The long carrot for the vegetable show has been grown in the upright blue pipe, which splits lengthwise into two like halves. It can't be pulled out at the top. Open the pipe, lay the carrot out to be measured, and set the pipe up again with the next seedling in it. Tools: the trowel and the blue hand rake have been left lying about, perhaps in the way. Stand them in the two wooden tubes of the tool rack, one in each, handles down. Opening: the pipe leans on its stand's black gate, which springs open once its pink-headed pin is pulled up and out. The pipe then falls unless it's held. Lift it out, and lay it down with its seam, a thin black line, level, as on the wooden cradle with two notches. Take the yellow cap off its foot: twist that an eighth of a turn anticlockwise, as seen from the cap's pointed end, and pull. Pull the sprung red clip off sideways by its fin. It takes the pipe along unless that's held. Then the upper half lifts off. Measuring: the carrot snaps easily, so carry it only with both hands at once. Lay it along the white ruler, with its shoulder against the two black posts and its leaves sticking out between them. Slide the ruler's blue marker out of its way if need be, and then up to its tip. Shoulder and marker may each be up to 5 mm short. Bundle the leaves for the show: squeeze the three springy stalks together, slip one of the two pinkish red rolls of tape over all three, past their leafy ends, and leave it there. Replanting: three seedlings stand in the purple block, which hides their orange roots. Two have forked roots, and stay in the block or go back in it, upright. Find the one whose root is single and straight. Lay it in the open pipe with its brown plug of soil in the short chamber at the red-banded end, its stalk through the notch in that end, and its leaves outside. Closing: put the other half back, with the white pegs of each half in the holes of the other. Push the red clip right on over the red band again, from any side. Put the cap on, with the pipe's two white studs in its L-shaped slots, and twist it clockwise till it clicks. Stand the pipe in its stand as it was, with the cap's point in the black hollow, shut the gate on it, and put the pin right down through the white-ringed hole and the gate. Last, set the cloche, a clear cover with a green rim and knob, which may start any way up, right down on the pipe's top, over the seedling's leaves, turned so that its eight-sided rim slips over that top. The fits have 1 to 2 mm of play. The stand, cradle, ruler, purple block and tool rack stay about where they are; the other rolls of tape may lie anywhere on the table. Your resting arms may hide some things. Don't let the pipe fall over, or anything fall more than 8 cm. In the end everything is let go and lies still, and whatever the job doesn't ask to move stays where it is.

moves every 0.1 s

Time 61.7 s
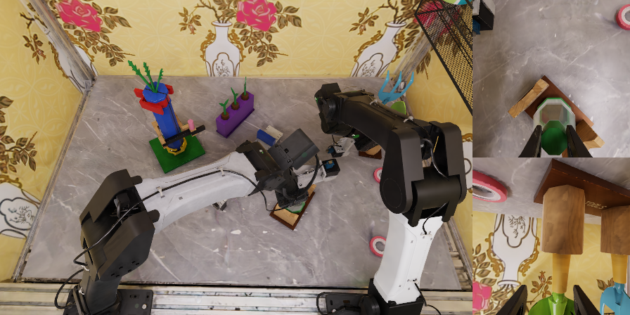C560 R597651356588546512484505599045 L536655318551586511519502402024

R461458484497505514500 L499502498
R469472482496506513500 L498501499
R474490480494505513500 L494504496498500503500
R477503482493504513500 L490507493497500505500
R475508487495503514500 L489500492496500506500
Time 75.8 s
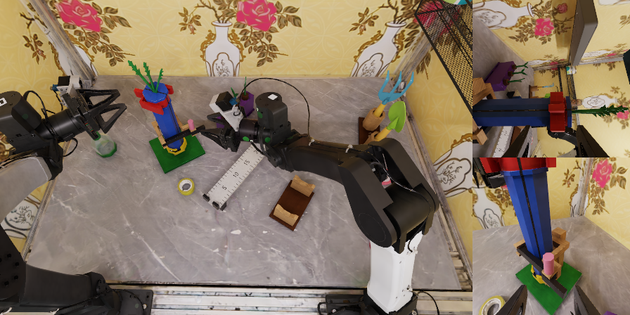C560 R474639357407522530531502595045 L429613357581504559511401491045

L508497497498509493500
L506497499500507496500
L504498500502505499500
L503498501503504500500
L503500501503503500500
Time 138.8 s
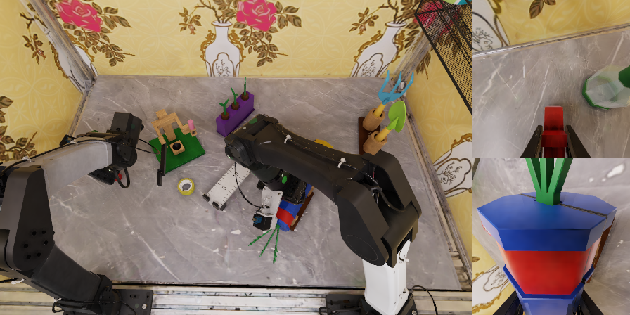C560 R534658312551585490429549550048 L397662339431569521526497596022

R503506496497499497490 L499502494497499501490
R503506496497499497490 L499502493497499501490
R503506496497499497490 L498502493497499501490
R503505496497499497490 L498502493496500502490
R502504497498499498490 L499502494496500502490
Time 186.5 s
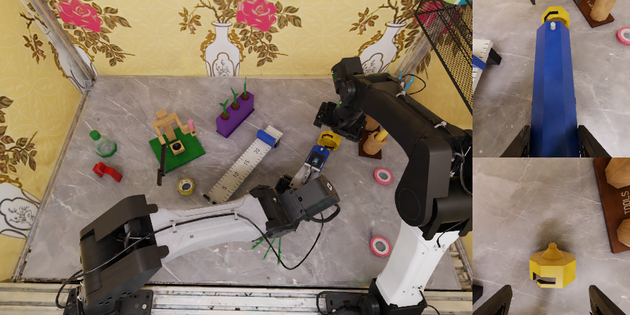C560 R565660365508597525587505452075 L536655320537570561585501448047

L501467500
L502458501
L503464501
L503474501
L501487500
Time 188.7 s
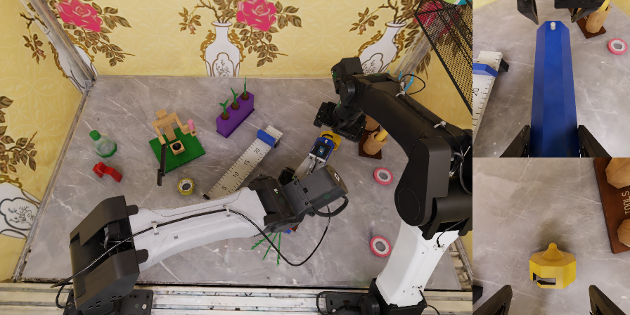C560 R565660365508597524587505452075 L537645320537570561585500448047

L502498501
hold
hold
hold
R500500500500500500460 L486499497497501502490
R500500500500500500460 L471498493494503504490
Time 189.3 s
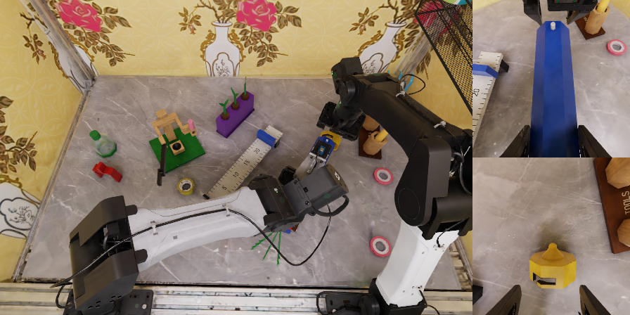C560 R565660365508597524587505452046 L536644320537571560585500447047

R500500500500500500460 L458498490491504506490
R500500500500500500476 L451496491491503506490
R500500500500500500485 L452497493492503506490
L455501492492503506490
R501501495498500500500 L455503492492503507490
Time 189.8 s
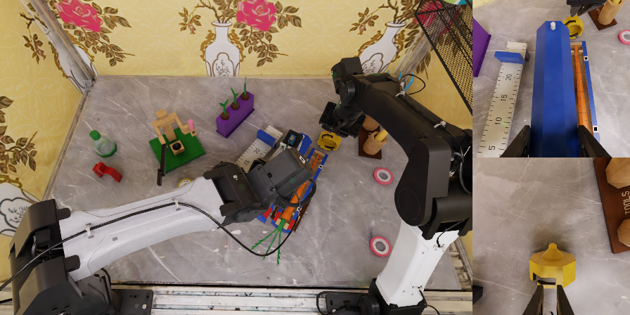C560 R565660365508597524587505452012 L519637321535575556585500447047

R501502491496500500500 L454503492492503507490
R501503488494500500500 L456503491492503507490
R497496480493500500500 L455502491492503506490
R492490474492500501500 L455502491492503506490
R489485471493501501500 L456503491492503506490
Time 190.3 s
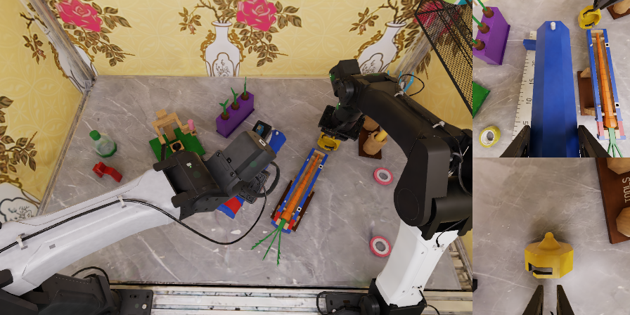C560 R564661361508598518588502452012 L502631321532579553585502447047

R485475468494502502500 L457503490492503506490
R482465466496502503500 L458504489492503506490
R481458465497503503500 L458505489492504506490
R479461462497504504500 L457506488491504505490
R478468459496504504500 L457506488491504505490
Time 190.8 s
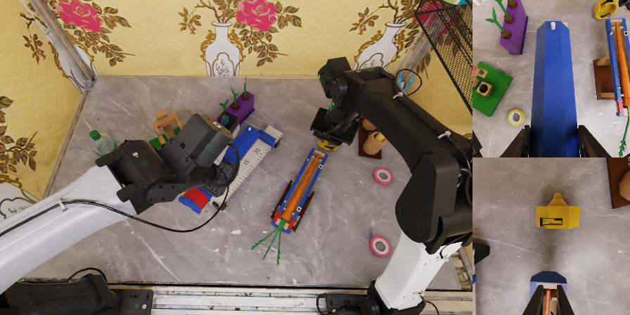C560 R556653352505599513587502451012 L487626322529581550585502447047

R479475457495504503500 L460507487491504504490
R480484456495505502500 L460507486490505504490
R481492455496506500500 L459509485490505503490
R485496459496506500500 L462510484490505503490
R493495472498505499500 L462511482490506502490
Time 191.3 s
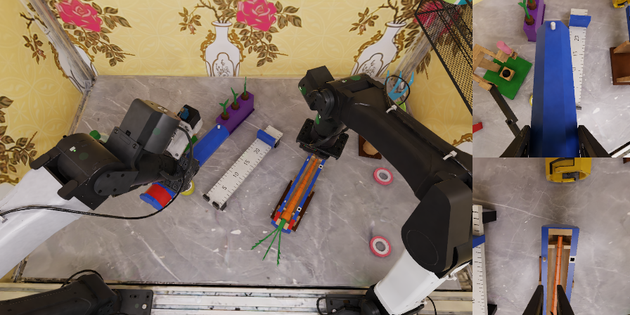C560 R544649339503600509586502449012 L467622321527584547585503448047

R501494484499504500500 L463511482489506501490
R506494489500504499500 L466512483490506500490
R507494490 L467512482490506499490
R507494490 L467513480489507498490
R507494490 L470513481489507498490
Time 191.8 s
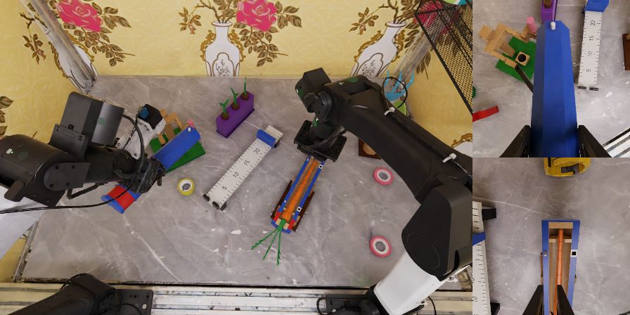C560 R543649338503600508584502447012 L450620320526586544586501448047

R507494490 L470513481490507497490
R507494490 L471513481490508496490
R507494490 L474512482491508495490
R507494490 L475513481492508494490
R506494493 L475513481493509492490
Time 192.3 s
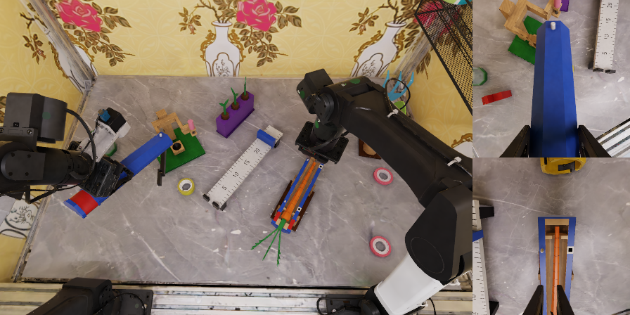C560 R544648336503600509584502446012 L433621317526588540586498449047

R505496496 L478513482494508491490
R504500498 L479516481495508490490
R503502498 L480519480496508489490
R503502499 L483519481497508488490
R503502499 L483520487501508489490
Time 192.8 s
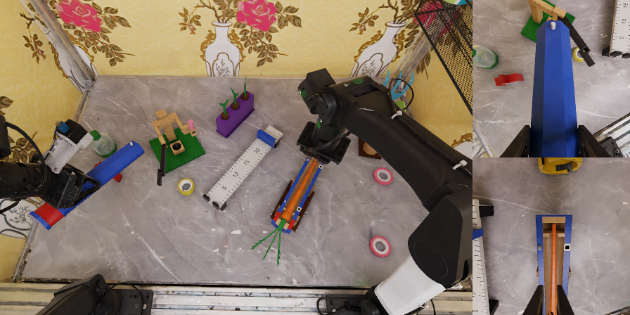C560 R544647336503600509584502446012 L416624312528587540587495450047

R502501499 L483522494505508490490
R502501499 L479525499508507491490
R502501499 L488519502507507491490
R502501499 L494525504509507491490
R502501499 L497532504510506490490
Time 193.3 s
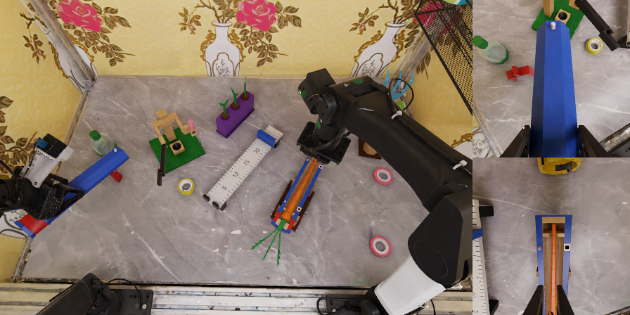C560 R544647336503600509584502446012 L405632311530584545586497448047

R502501499 L497540502510504488490
L503541507512502489490
L511541513514502489490
L516537514514502489490
L518534514514501489490
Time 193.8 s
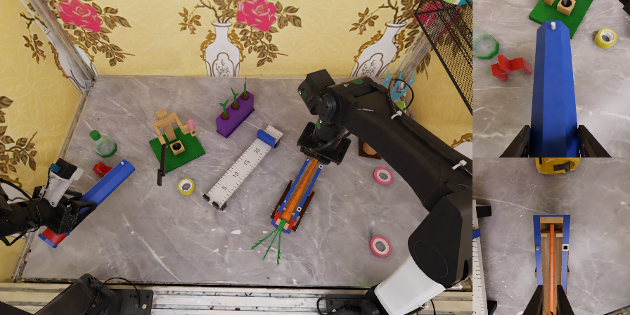C560 R545647335504600508584501446012 L404648310534579551586496448047

L519533514515500488490
L521532512513499488490
L522532508510499487490
L521528506507499487490
L519526504505499486490
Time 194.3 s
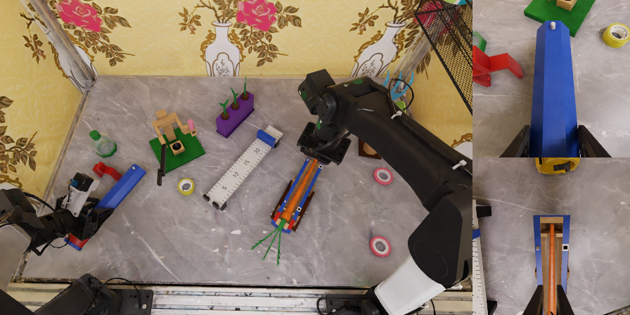C560 R545647335504600508584501446012 L408664312536572559586498450047

L517523501502499488490
L515519499501500489490
L514515498500500491490
L515514496499500491490
L516512495498500490490
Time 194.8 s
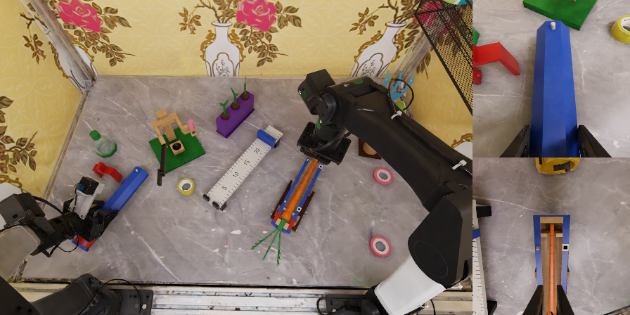C560 R545647335504600508584501446012 L408669313536571560587497451047

L517512493497501489490
L518513491496501489490
L519513489496501488490
L520513488496501488490
L520513489496501488490
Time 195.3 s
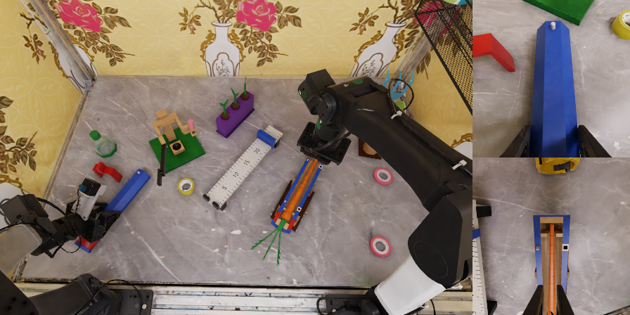C560 R545647335504600508584501446012 L408672312538572559587494451047

L519510490497500489490
L518508491497500490490
L517506492498501490490
L517505492498501490490
L517505492498501490490
L517505492498500490490
L517505492498500490490
L517505492498501490490
L517505492498501490490
L517505492498501490490
L517505492498500490490
L517505492498500490490
L517505492498501490490
L517505492498501490490
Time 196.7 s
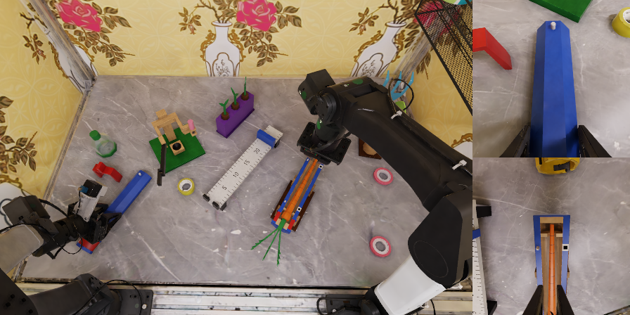C560 R545647335504600508584501446012 L409673312538572558587494451047

L517505492497501490490
L517505492497501490490
L517505492498500490490
L517505492498501490490
L517505492498501490490
L517505492497501490490
L517505492497501490490
L517505492497500490490
L517505492498501490490
L517505492498501490490
L517505492498501490490
L517508492497501490490
L517511492497500490490
L516511493498501490490
L514510493498500492490
L514509492497500492490
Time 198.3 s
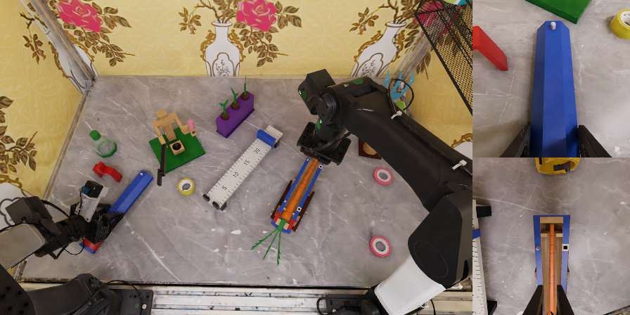C560 R545647335504600508584501446012 L410674312540570559587492451047

L513508491497500493490
L513507491496500493490
L513508490496500493490
L513508490496500493490
L513508490496500493490
L513508490496500493490
L513508490496500493490
L510505490495500495519
L507503489493500496519
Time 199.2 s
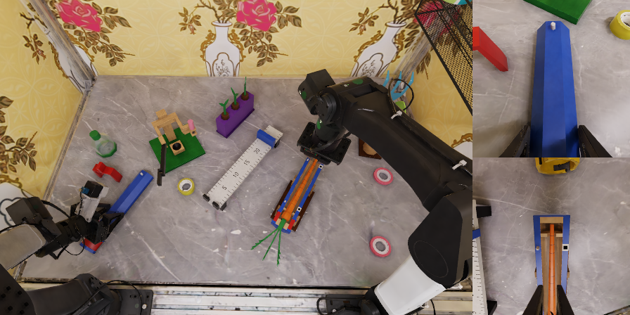C560 R545647335504600508584501446012 L410674312541570559587491451056

L507497487495500496518
L507490488498499496500
L501480486500498502500
L496474482500497507500
L502463486493500508500
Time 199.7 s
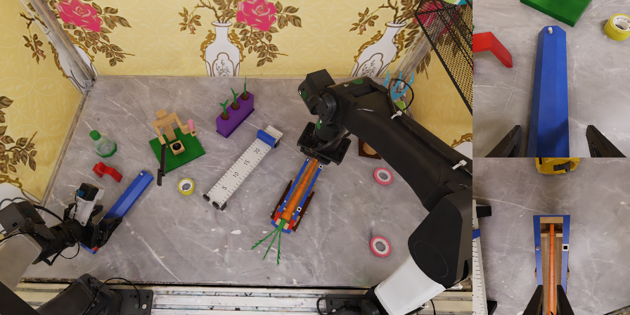C560 R545647335504600508584501446012 L409668308535571561589497454066

L511455491487502508500
L521448502482504506500
L527448506479501504500
L526462505480497502500
L521476504482494502500
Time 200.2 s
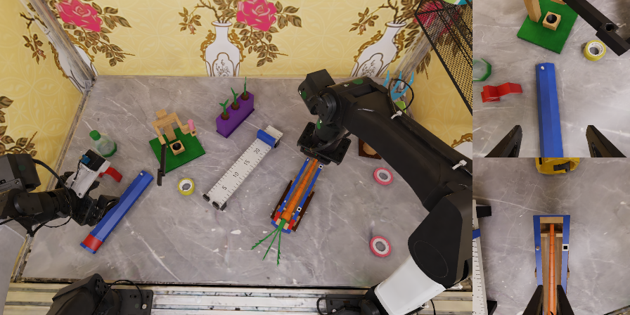C560 R545647335504600508584501446012 L418644315530581550582504444066

L517487503484492502500
L516487507487492502500
L517483516493493503500
L519481522498493503500
L512488517499493502500
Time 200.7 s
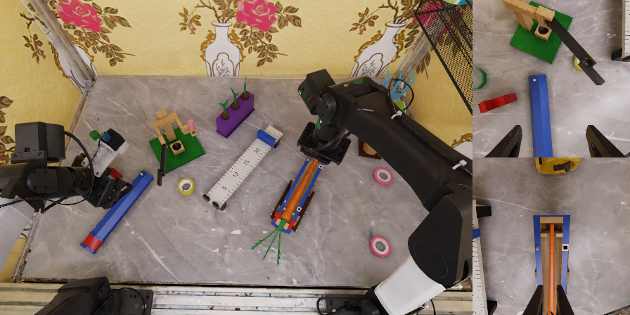C560 R545647335504600508584501446012 L427638320526586543583503444066

L512488521501493502500
L514485526503494503500
L513485525504495502500
L517486523505495502500
L522489520504495501500
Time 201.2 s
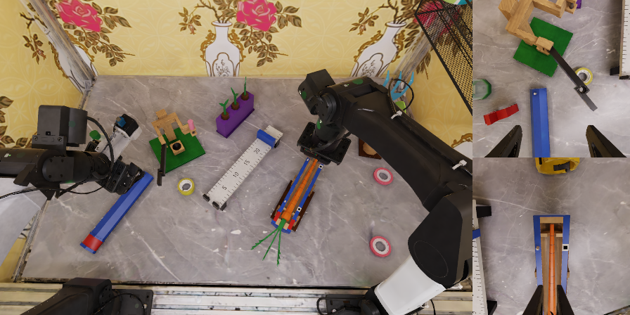C560 R545647335504600508584501446012 L433634326523586545584506446066

L530488522503496501500
L532487524504495501500
L531489522504494500500
L532492518505493499500
L533494516505493499500
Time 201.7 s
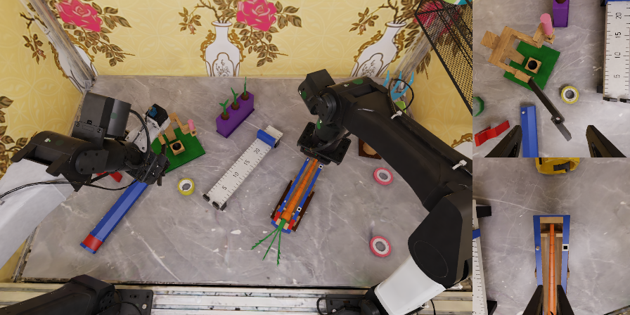C560 R545647335504600508584501446012 L450632331522586547583509445066

L534495516506493499500
L535495516506493498500
L535496514506493497500
L535496513506493497500
L536496512507494497500
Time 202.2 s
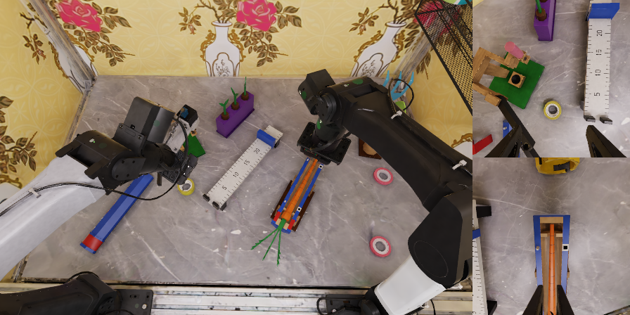C560 R545647335504600508584501446012 L465633332523584549583509445066

L536497510507494497500
L536497508507494496500
L536497507506494496500
L537497507506494495500
L539497505506494495500
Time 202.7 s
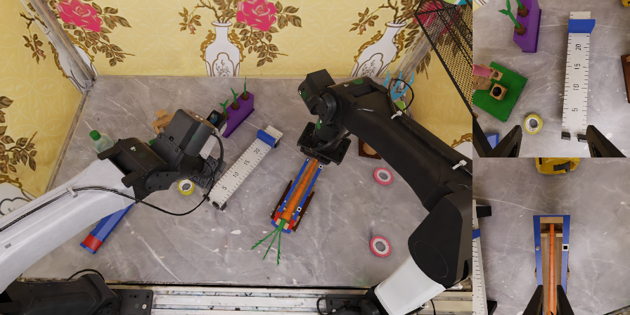C560 R545647335504600508584501446012 L480635330525582552584509446066

L542498502507494494500
L540498501506494494500
L540498499506494493500
L540497498507494493500
L538497497507494493500
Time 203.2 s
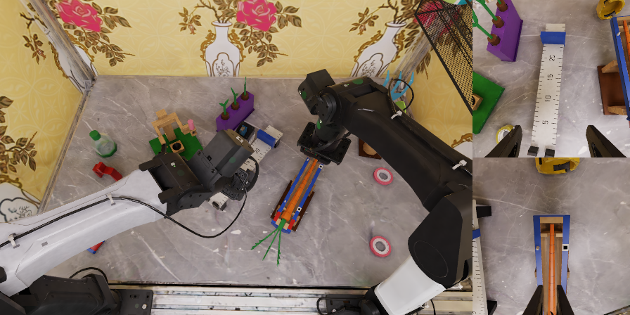C560 R545647335504600508584501446012 L494637326528579555584508446066

L539498495506494493500
L540498495506494492500
L538498496506494493500
L539499494506495493500
L540500493506495493500
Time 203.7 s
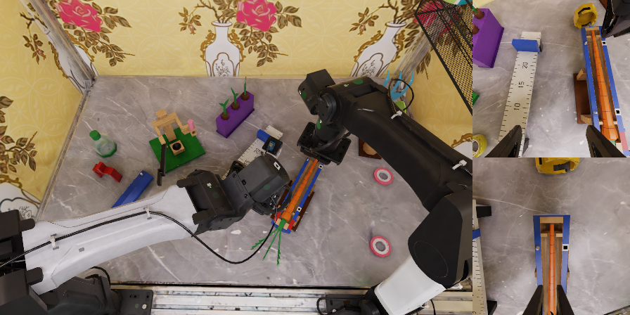C560 R545647335504600508584501446012 L509639319532575558584505447066

L538500493505495493500
L539501492505495492500
L536500494505495493500
L533500495505495493500
L528499497504495494500
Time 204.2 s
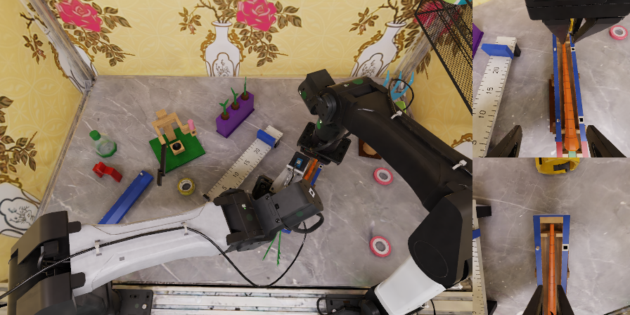C560 R545647335504600508584501446012 L525641312537571560584501446066

L519503501503495496500
L512507503502496497500
L508510504501497498500
L507510503
L506512502500498500500
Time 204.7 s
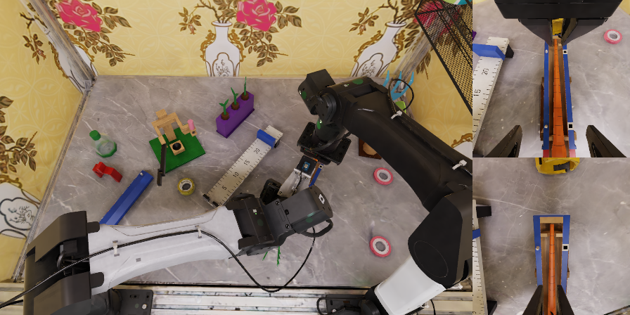C560 R545647335504600508584501446012 L529643311538570561585499448066

L506513501
L505514501
L506512500500499500500
L506510501
L504508500
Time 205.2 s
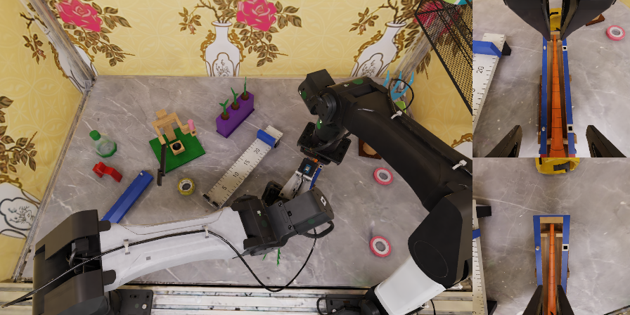C560 R545647335504600508584501446012 L529646311537571560585499448066

L504507500
L503506500
L503506500
L503506500
L503506500
L503507500
L503507500
L503506501
L503507501
L503507501
L502507501
L502506501
L502506501
L502506500
L502507500
L502506501
L502506500
L502506500
L502506501
L502506500
L502506501
L502507501
L502506501
L502506501
L502506500
L502505500
L502505501
L502505500
L502505500
L502505501
L502505500
L502505500
L502505500
L502505500
L502505501
L502504501
L502503501
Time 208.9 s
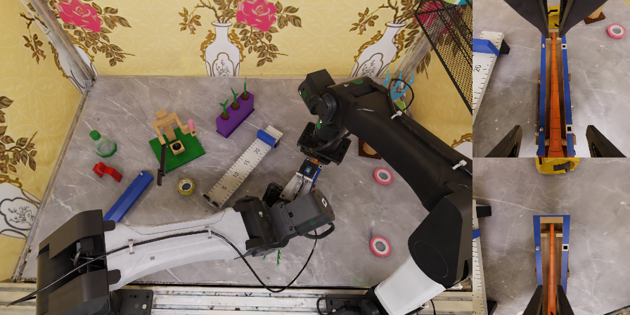C560 R545647335504600508584501446012 L530647311537571560585499448066

L502501501
L502500501
L502500502
L501500502
L501500502
L501500502
L501500502
L501500502
L501500502
L501500502
hold
L501498501
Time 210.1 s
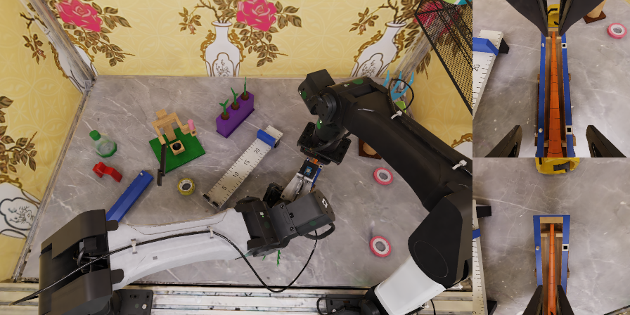C560 R545647335504600508584501446012 L530648311537571560586499448066

L501498501
L501498501
L501498500
hold
R498504507503500502500 L501498500500500500460
R495508513506500504500 L502497500500500499460
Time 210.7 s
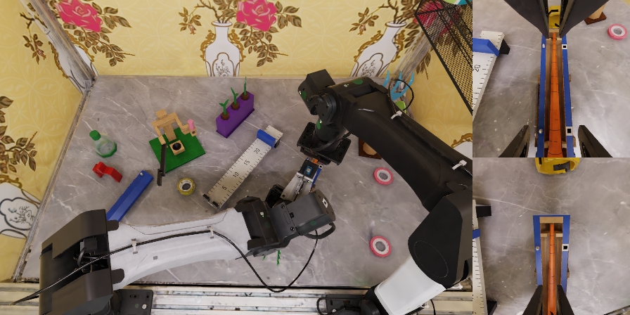C560 R545648336504600509584502446012 L530648311537571560586499449038

R496512511506500504500 L505495501500501497468
R496513509506500503500 L508494501501501495490
R498511507505500503500 L510500503501502495495
R498509507505500503500 L510505504500502496500
R498506507504499503500 L507510504500502497500
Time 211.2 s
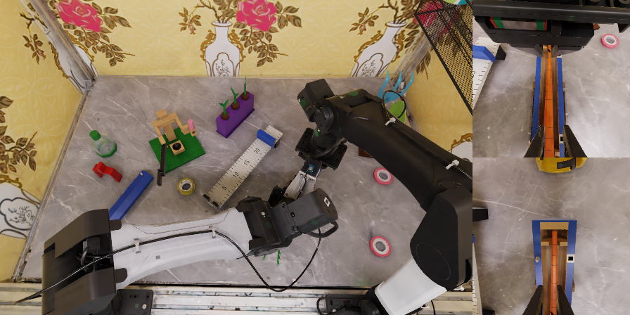C560 R544653336502599511584504446012 L533646312541568562586496448017

R499504504503499502500 L502513503499502500500
R499503502 L499512502
R500504500501499501500 L496514502499501502500
R500504499 L494517502499501503500
R501504499501499500500 L493518503499501504500
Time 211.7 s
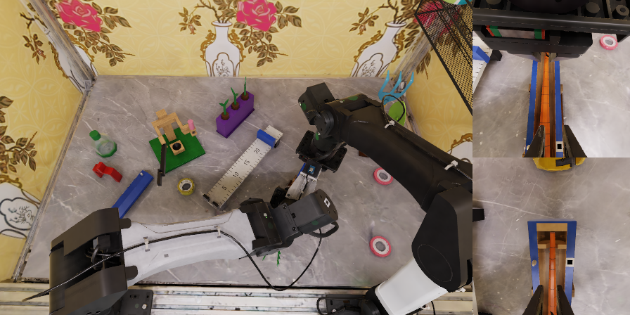C560 R545656336502599511584505446012 L535649313542567562586494448017

R501504499 L492517503499501504500
L493513503499501504500
R499500503 L494510502499501504500
R499499503 L494509501499501503500
R499499503 L494508501499501503500
